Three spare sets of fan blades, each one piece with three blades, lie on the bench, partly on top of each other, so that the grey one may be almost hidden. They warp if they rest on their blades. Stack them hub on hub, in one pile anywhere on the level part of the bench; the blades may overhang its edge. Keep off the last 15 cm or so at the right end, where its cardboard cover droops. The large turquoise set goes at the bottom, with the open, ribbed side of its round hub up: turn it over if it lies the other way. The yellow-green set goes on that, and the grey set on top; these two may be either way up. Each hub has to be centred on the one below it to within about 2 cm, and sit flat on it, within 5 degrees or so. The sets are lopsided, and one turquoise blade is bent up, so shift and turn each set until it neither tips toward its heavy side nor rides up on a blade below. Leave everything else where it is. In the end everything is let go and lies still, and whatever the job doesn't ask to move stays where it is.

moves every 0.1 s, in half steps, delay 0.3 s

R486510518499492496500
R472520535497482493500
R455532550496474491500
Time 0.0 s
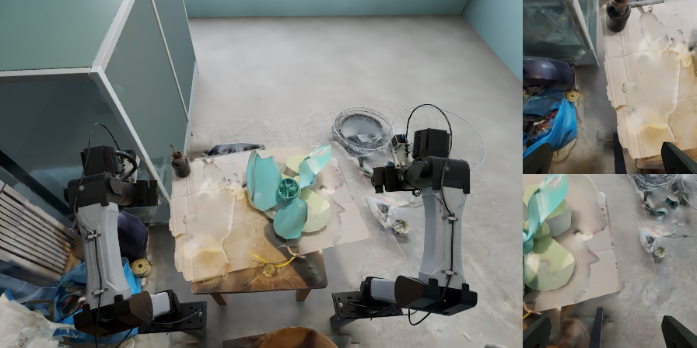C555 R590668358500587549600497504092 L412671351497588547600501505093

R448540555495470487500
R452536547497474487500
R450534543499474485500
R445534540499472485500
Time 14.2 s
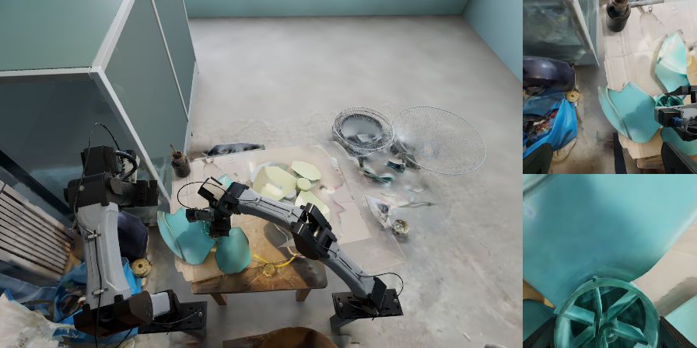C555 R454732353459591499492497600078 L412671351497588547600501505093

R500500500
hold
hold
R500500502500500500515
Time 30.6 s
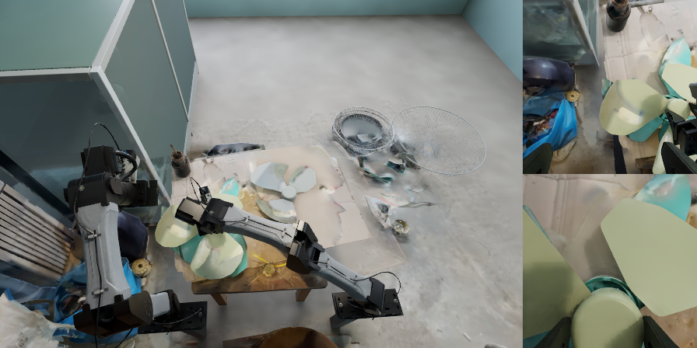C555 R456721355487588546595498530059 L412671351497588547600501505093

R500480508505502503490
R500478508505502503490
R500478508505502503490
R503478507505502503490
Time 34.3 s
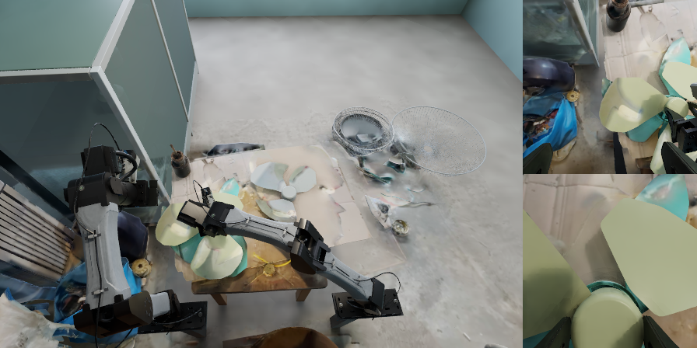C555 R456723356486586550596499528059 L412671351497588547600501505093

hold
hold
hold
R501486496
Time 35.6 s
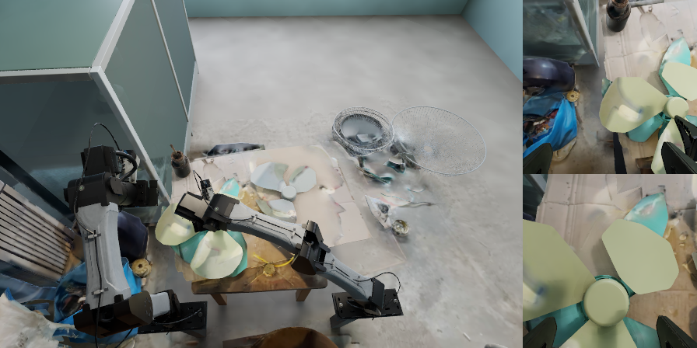C555 R458709354484585551596501528084 L412671351497588547600501505093

R562482566494494499490
R565490562495492497494
R568500557495490497500
R569508551493488496500
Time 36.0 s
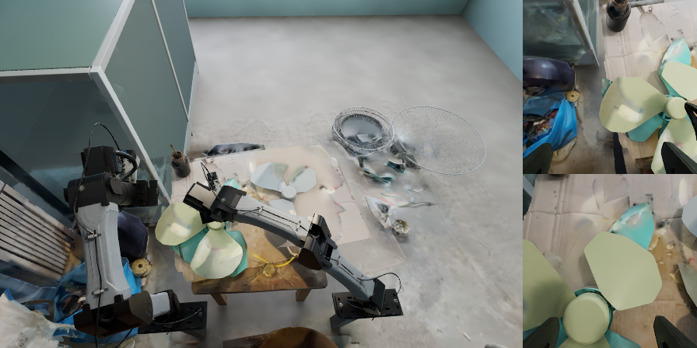C555 R464708362486585551596500527077 L412671351497588547600501505093

R572508545493488496500
R575510544493488496500
R578512538495488497500
R577512534494488499500
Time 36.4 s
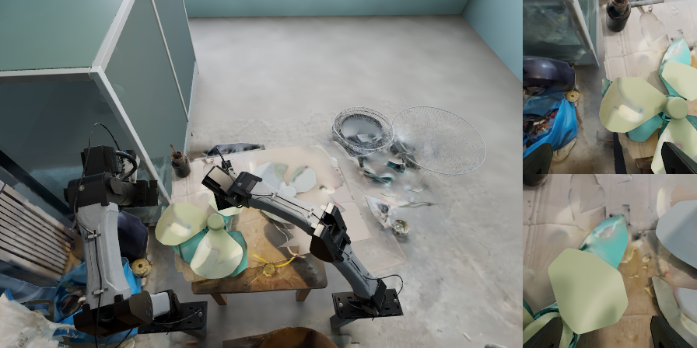C555 R475709373486586550596500527074 L412671351497588547600501505093

R580516528494488499500
R581516525494488499500
R582518521494488499500
R582520517494486499500
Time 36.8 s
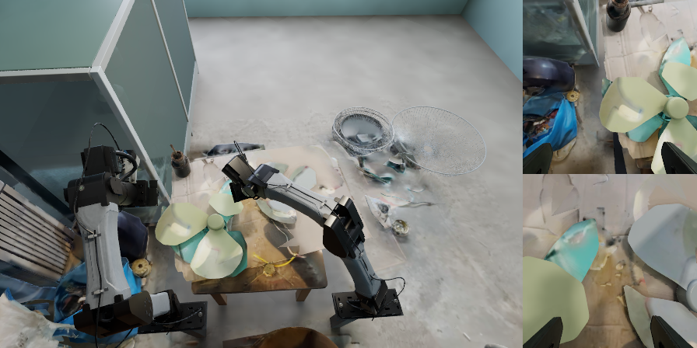C555 R488712382487586548596499529074 L412671351497588547600501505093

R584524511496486499500
R582526506496486499500
R582528500496486499500
R578528497496486499500
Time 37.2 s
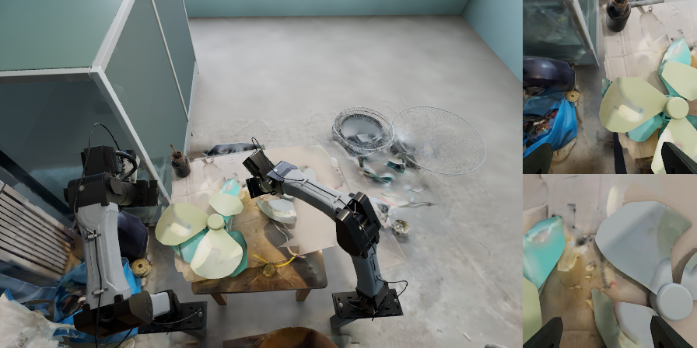C555 R502716386487587547595498530074 L412671351497588547600501505093

R573526494496488501500
R555520493496488501500
R540522492498488502500
R530522494498488502500
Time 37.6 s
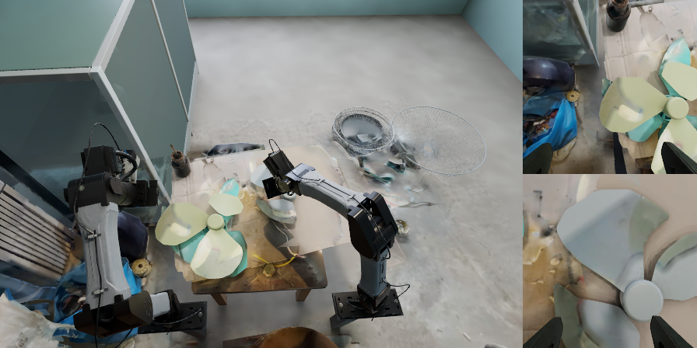C555 R516720388487587547595497532074 L412671351497588547600501505093

R528524493496490501500
R526520495498492502500
R520516494497494504500
R518514493497494504500
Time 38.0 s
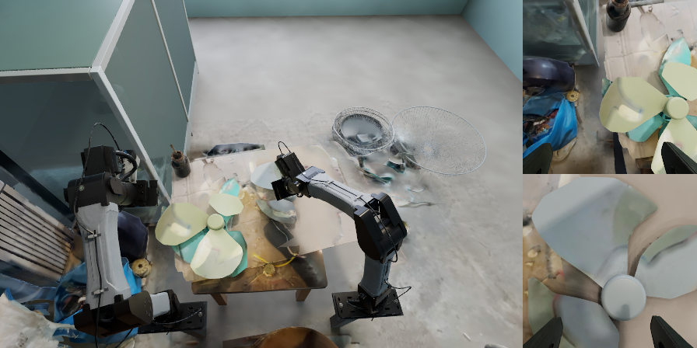C555 R521723388486587547594497534074 L412671351497588547600501505093

R517512495497494504500
R518512493497494504500
R518512493497494504500
R513508495499494504500
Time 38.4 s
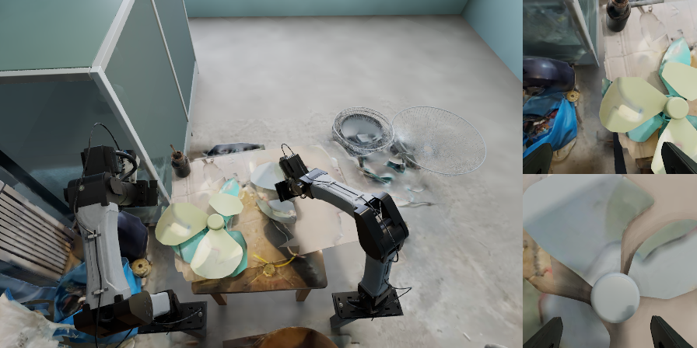C555 R524727388486588546594497535074 L412671351497588547600501505093

R509504494499494504500
R506502493497494504500
R504500493497494504500
R506500493497496504500
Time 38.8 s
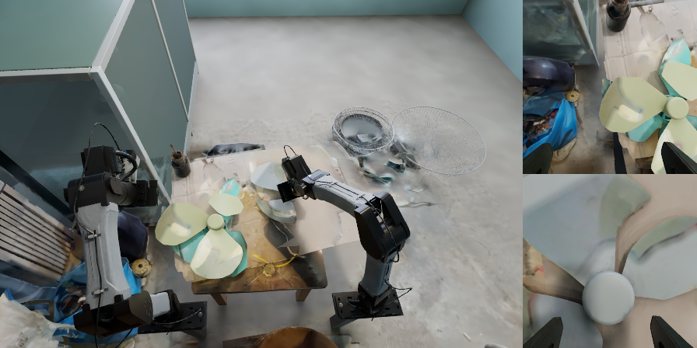C555 R526728388486587546593497535074 L412671351497588547600501505093

R506500493
R506500493
R506500493
R506500493
R503500495
R501502496
